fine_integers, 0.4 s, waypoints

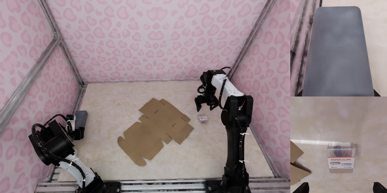R 416 -287 83, -18 -1 -98, 8 -100 0, 79. L 335 499 15, 77 0 -63, 0 -100 0, 69. Camera -131 72 866, 64 1 -76, -1 -100 -2
41588,-28720,8293,31196,1278,-2854,7890,33537,49907,1508,28377,-8,13412,6908

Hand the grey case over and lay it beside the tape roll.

41612,-28719,8289,31197,1260,-2826,7828,33441,49760,1395,28357,-54,13314,2771
